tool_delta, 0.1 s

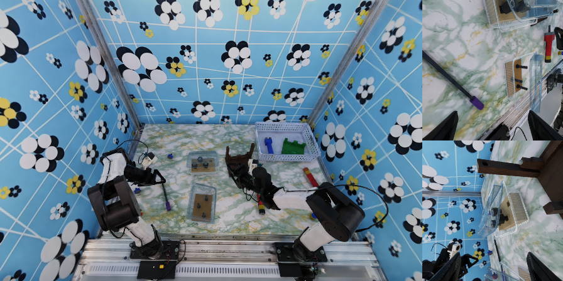R 96 769 445, -66 31 68, 28 95 -16, 77. L -247 757 379, 64 76 9, 76 -62 -20, 77. Camera 896, 0 77 64, 100 0 0

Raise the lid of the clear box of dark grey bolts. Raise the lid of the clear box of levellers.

R486482513508494509499 L473532512473499490499
